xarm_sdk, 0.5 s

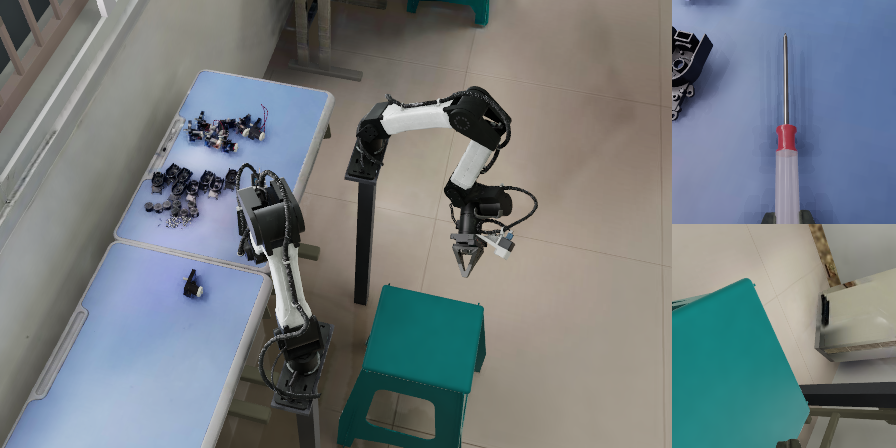R -301 -84 26, -10 89 -44, 38 44 81, 0. L 210 -54 160, 29 -80 -52, -94 -33 -2, 10. Camera -240 968 1605, 15 -57 -81, -97 -25 0
right.set_servo_cartesian([-301.1, -84.0, 26.4, 118.5, -22.1, 174.5])
right.set_gripper_position(0)
left.set_servo_cartesian([210.4, -54.2, 160.0, -178.2, -58.7, -72.3])
left.set_gripper_position(89)

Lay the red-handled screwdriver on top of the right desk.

right.set_servo_cartesian([-301.0, -84.0, 26.4, 118.5, -22.1, 174.5])
left.set_servo_cartesian([211.3, -53.7, 160.3, -179.4, -57.9, -71.2])
left.set_gripper_position(416)
